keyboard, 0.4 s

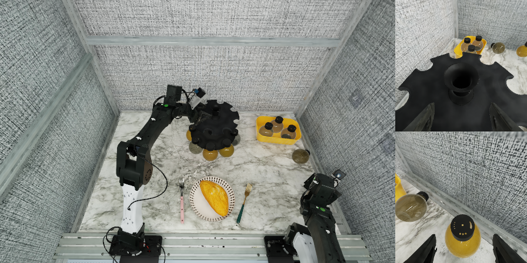R 541 754 337, 73 40 56, 61 1 -79, 67. L 43 623 628, 87 39 31, 34 -2 -94, 67. Camera 888, 0 77 63, 100 0 0

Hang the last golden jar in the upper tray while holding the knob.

R> d8 f10 w7 L> d11 f3 w7
